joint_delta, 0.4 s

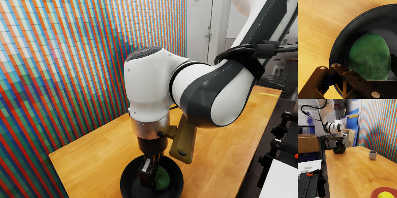R joints 33 42 20 -101 -22 139 36, 411 511 43, 0 -1 -100, -49 87 0, 71. Camera 188 685 424, 71 -55 -44, -64 -76 -8

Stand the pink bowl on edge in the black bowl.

R482448519484523466492499
